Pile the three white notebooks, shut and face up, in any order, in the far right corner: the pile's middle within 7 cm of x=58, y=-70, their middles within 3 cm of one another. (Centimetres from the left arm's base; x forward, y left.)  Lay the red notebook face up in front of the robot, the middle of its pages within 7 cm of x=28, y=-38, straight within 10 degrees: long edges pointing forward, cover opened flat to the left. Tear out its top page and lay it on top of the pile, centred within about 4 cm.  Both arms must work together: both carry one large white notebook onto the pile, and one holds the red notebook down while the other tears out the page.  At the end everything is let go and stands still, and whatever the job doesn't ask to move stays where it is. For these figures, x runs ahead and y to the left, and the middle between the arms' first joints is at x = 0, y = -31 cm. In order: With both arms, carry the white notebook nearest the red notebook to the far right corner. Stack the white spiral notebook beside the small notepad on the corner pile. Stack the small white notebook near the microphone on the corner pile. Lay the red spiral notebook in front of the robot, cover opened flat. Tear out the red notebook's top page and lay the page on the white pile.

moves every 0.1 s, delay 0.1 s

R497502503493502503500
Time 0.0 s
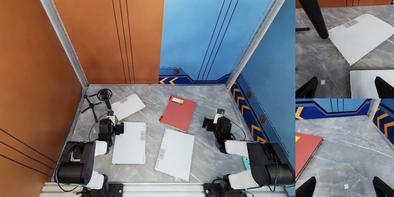C550 R598705377518546587598498481094 L444711375503553585600503495094

R494503505485504505500
R492502508480506508500
R491504506476508509500
R493513499472510509500
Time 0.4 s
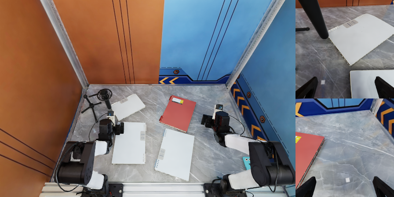C550 R596703381517555582598501479094 L444711375503553585600503495094

R493523494469510509500
R493531491467510509500
R493533490467510509500
R492532491468509509500
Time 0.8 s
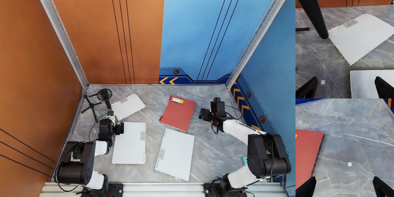C550 R594704385516572567596504472094 L444711375503553585600503495094

R490531491469509510500
R488530490469508510500
R488528490469508510500
R489529487477506507500
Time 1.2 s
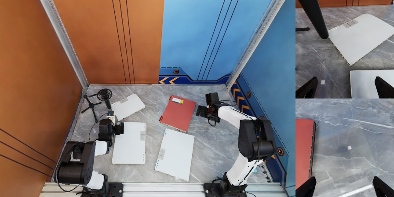C550 R591713389513590541593503463094 L444711375503553585600503495094

R492529484484505505500
R494527482489503503500
R495524487493502501500
R494522490494501501500
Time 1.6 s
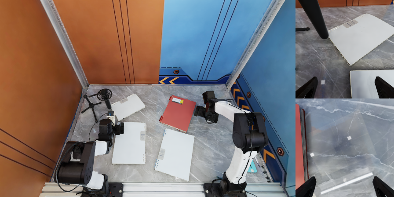C550 R590718388510595530591503459094 L444711375503553585600503495094

R494520493496501500500
R494518496497501500500
R495514496
R495508496
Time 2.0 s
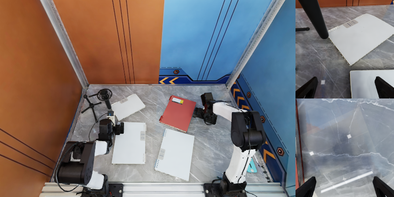C550 R589722387510596527591502459094 L444711375503553585600503495094

R496503495
R496503495497500500500
R497503495497500500500
R498503495497501500500
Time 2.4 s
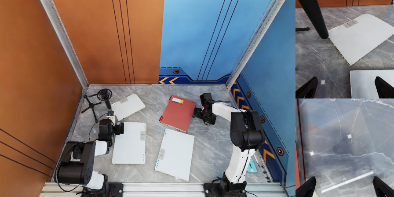C550 R587723387510596527591503459094 L444711375503553585600503495094

R498503495497501500500
R498503495497501500500
R498503495497500500500
R498503495497500500500
R498503496
R499502497
R499502497
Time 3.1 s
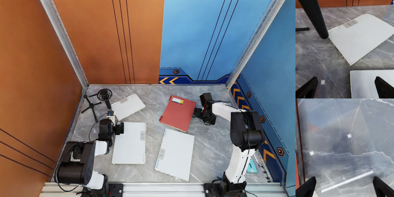C550 R587723387510596527591502458094 L444711375503553585600503495094

R498502497
R498502497
R498502497
R498502497
R498502498
R498502498
R499502498
R499502499
R499502499
hold
hold
R499502499
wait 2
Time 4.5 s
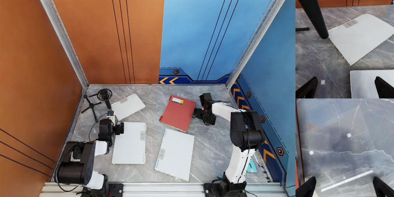C550 R587723386510596526591502458094 L444711375503553585600503495094

hold
hold
hold
hold
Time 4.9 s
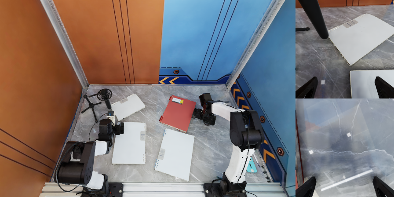C550 R587723386510596525591501458094 L444711375503553585600503495094

hold
R495501503 L507495494497502496500
R491503505 L514491489494505493500
R480503509 L520485484492506490500
R474501511 L525482483492508488500
R470499514 L527483483490508486500
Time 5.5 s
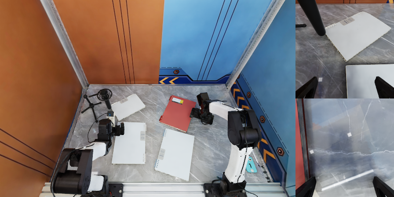C550 R583724388510596525591501459094 L447709372508557582600497492094

R467499515 L527486482489508486500
R468499515 L527486481488509486500
R470499513 L528485480488509486500
R471499513 L528484480488509486500
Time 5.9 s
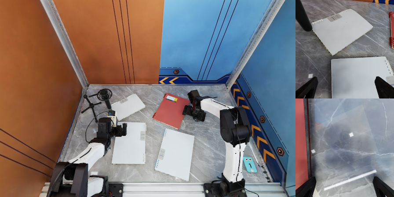C550 R571724393508596525592502460094 L453704367521562576598484486094

R471499513 L529483480488509485500
R480498509 L528483479488509485500
R489497505 L528482479489509485500
R505486492500502499500 L526484480490508486500
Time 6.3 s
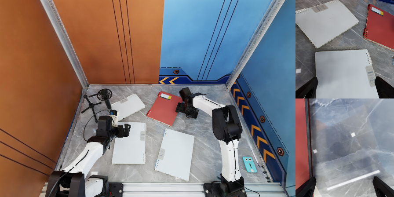C550 R561723398508596525592503460094 L460700361535566567593470481094

R516476485500502501500 L525486481491508487500
R519471481 L521488485492507489500
R516465472503499507500 L522489485493507489500
R514466467505497512500 L524488485493507488500
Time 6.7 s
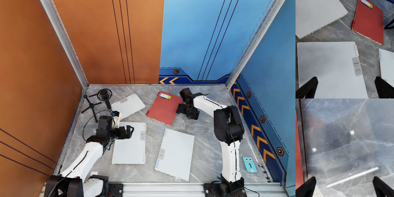C550 R563721393507597523591503459094 L466699356546568558588458479094

R509475471504496511500 L520488488495506489500
R503480474505495515500 L520488488495506489500
R497484474507494518500 L521489487495507488500
R498488473506494516500 L519489489496506490500
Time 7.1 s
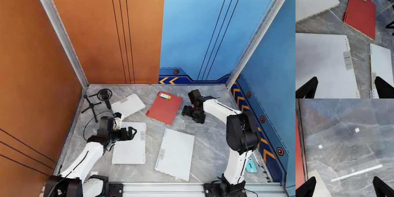C550 R566715382496597524590513460094 L471699352554567550583449479094

R497484472507494518500 L520490487495507489500
R495481474509493520500 L521492485494507488500
R496485475508494517500 L519492486494506490500
R496484473508493518500 L520494484493507489500
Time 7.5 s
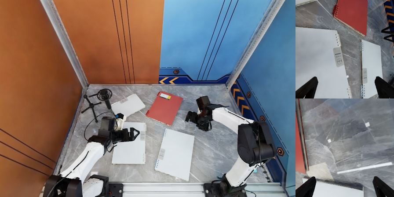C550 R566713372482595524589527462094 L475698349562565545578442477094

R494484471509493520500 L521496482492507489500
R495486474508493517500 L518497484493506490500
R495485471508493518500 L519499482492507489500
R493484470509492520500 L520499482492507488500
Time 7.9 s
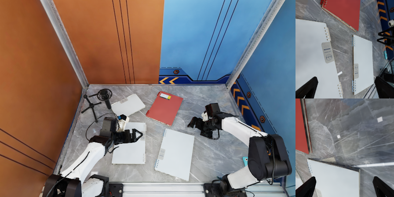C550 R567710360464589526583544465094 L481697345570561537571433477094

R495487471507493518500 L518498485493507490500
R494486468508492519500 L519498485493507489500
R492485465508491520500 L520497485493507488500
R493488467507492518500 L518497486494506490500
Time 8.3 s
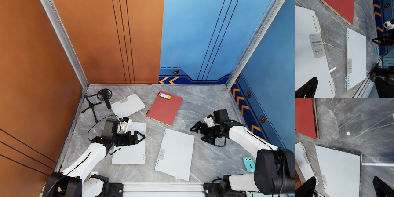C550 R567708350448581528575559470094 L485697341577557529564426479094

R493487465507492519500 L519497485493507489500
R492486461507491521500 L520495485493507488500
R493489463506492518500 L518496487494506489500
R492488459506491519500 L519496485493507489500
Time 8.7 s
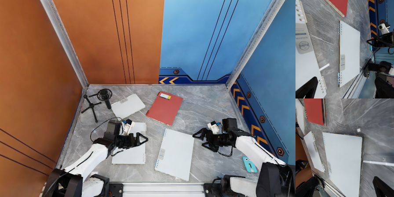C550 R567706342436571529566570474094 L489698337582553522557420481094

R491487457507491521500 L520495485493507488500
R492489460506492519500 L518495487494506489500
R487503473505493514500 L519495485493507488500
R482515486505493509500 L521494484493507487500
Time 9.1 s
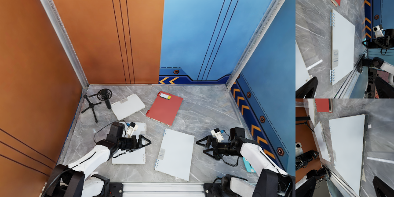C550 R567704330424558528554581478094 L495698332588546514548414485094

R482522494505495506500 L517494487495506489500
R486521501505498504500 L511493492497505492500
R490515507507500503500 L505490499500503494500
R492512508507501503500 L504492499501502496500
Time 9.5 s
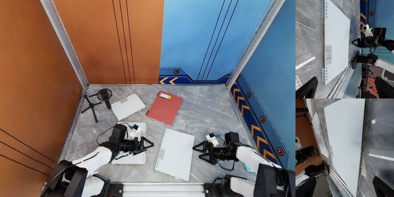C550 R563711327420555523552583480094 L498699329591540508541410489094

R494509507506501503500 L503494499500502497500
R495508506505500503500 L503495499500502498500
R495506504504500502500 L502495499500502498500
R495507500 L502495499500502498500
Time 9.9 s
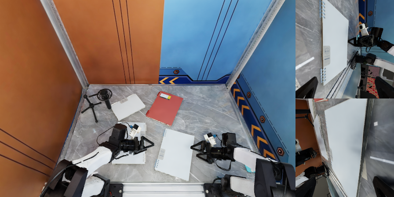C550 R561714329419552526549585482094 L499698329592539508540409488094

R494505498 L502495498500502498500
R493504497 L502495498500502498500
R491504498 L502495498500502498500
R490503499 L502495498500502498500
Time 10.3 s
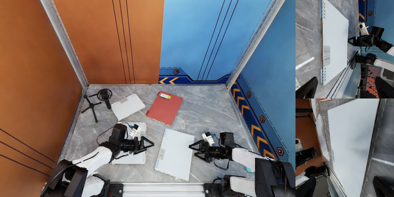C550 R558714330418551525548586484094 L499698329592539508540409488094

R494503500 L502495498500502498500
R495503501 L502496499
R495503502 L502496500
R494503502 L502497500
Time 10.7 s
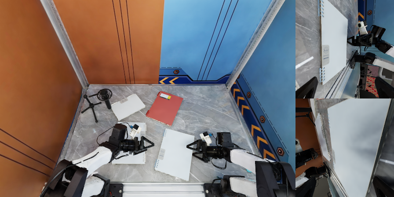C550 R555714330418551525548586483094 L499698329592538507539409489094

R496503501 L501497501
R496503501 L501497501
R495503501 L501497501
R495502500 L501497501
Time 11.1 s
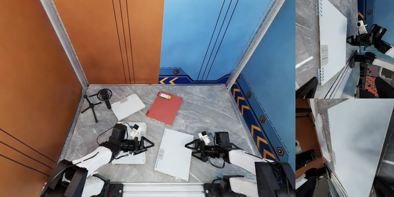C550 R554714331418552525549586483094 L499697329592538506539408489094

R498502500 L501498501
R500502499 L501497501
R501502499 L501497501
R501502498503500499500 L501498501
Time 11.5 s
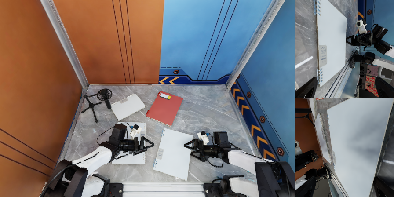C550 R552714332418552525549585482094 L499697329592538506539408489094

R501502498503500499500 L501498501
R501502498503500499500 L501498501
R500502498503500499500 L501497501
R501502498503500499500 L501497501
R501502498503500499500 L501498501
R501502498503500499500 L501498501
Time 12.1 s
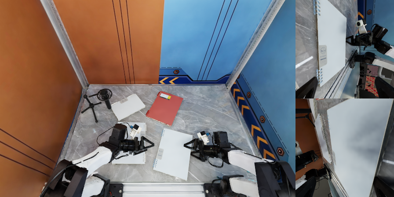C550 R552714332418552525549585482094 L499697329592538506539408489094

R501502498503500499500 L501498501
R501502498503500499500 L501497501
R501502498503500499500 L501498502
R501502498503500499500 L501498501
R501502498 L501498502
R501502499 L501498501
R501502499 L501498502
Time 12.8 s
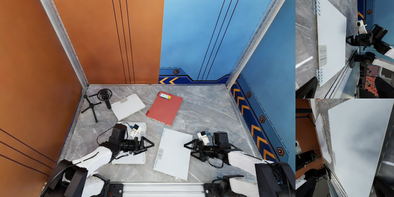C550 R552714331418551526549586483094 L499697329592538506539408489094

R501502499 L501498502
R501502499 L501498501
R494488501503500507460 L502498503
R487474504505500515460 L504497504
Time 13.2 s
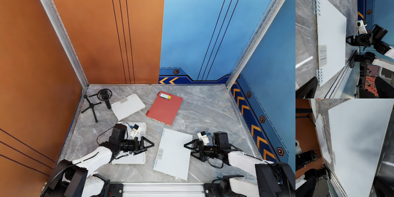C550 R552714331418551527549586483085 L499697329592538506538408489094

R486472505505499515460 L503497504
R486471508507498515460 L504497506
R489475506506497513460 L505496508
R491481503505497511473 L506496509
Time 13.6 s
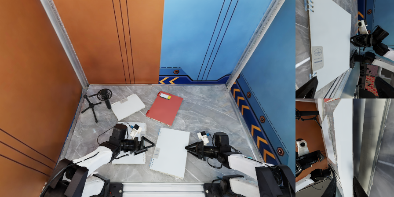C550 R550711332415544530541590484019 L499698329592538506538408489094

R493485502503497509489 L506496509
R493487501502497507500 L506496509
R494488501501498506500 L505496510
R494486500501498505500 L505496510
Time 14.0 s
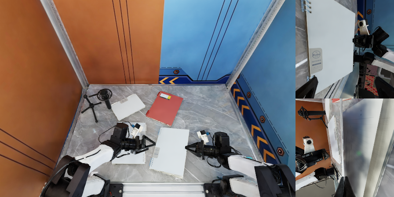C550 R549708333413539530537592488002 L501697330593538505538408489094

R495485500501498505499 L505497510502498500500
R498471499502497508499 L505497509
R501459498502497511499 L505498510
R502453497503496513499 L504498510502498501500
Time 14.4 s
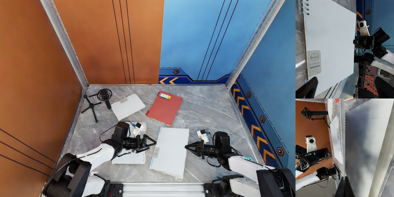C550 R548706333412537531535593488002 L502697331593537505537408489094

R501447498504495515499 L504498511502498501500
R500448497504494514499 L504498510503498501500
R499450496504493514499 L503498509502498501500
R499453495504493513499 L503499509502498501500
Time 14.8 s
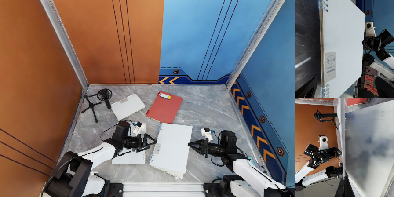C550 R550695332410528534527596490001 L503697332593537505537408489094

R498463495503493511499 L502498509502498501500
R497473496502493507499 L503499509502498501500
R497480496502493505499 L504498510502498501500
R498486496501494502499 L504499510502498501500
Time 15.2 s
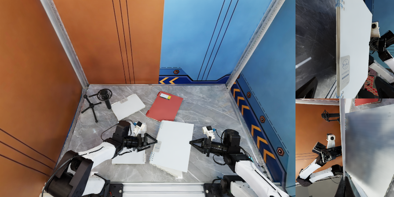C550 R551690332409524533522597491001 L503696333593537505537408489094

R499491496501494501499 L504498510502498501500
R499494496500495500499 L503498509502498501500
R500496497500495499499 L503498508502498501500
R501496498500496498499 L502499508502498501500
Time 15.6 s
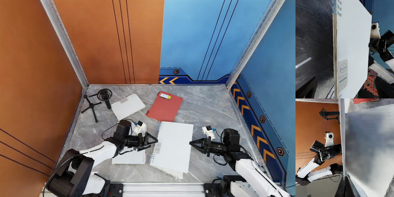C550 R551691331409526531525596491001 L504696333593537505537408489094

R501498499500497498499 L502499508502498501500
R502498499500498498499 L502499508502498501500
R501496500 L502499508502498501500
R501493502 L502499508502498501500
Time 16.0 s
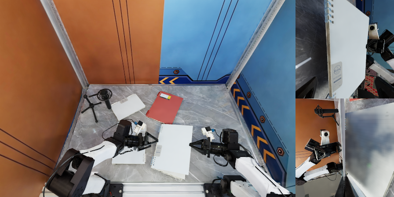C550 R551693330409531529529595491001 L504696334593537505537408489094

R500490503 L502499507
R500488503 L502499507
R500487503501499503499 L502499507
R500487503501499503499 L501499507
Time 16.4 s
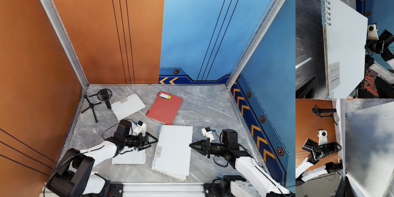C550 R551694330410532529531595490001 L504696334593537505538408489094

R500487503501499503499 L501499507
R500487504501499503499 L501499507
R500487504501499503499 L501499507
R500487504501499503499 L501499507
R500487503501499503499 L501499506
R500487503501499503499 L501500504
R500487504501499503499
